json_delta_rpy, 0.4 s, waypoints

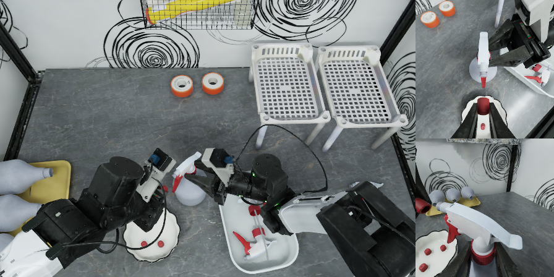R 319 29 149, 31 94 -11, 95 -31 -2, 31. L 249 95 197, 51 -42 -75, -63 -78 0, 16. Camera 6 1 845, 50 -1 -87, -2 -100 0

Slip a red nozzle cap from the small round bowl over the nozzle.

{"right": {"grip": 0.28}, "left": {"position": {"x": 11.2, "y": -10.4, "z": 9.6}, "rotation": {"roll": -1.6, "pitch": -3.3, "yaw": -0.3}, "grip": 0.10}}
